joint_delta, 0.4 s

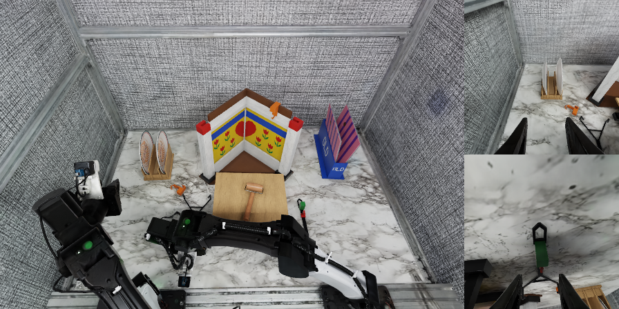R joints 77 143 134 -71 15 -101, 157 198 71, 28 11 -95, 4 99 12, 40. L joints 44 37 51 -39 37 16, 227 388 316, 94 7 -34, 8 -100 -1, 41. Camera -151 66 873, 65 -1 -76, -2 -100 0

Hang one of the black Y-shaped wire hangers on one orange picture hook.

R495511479543497495501 L500500500500500500499
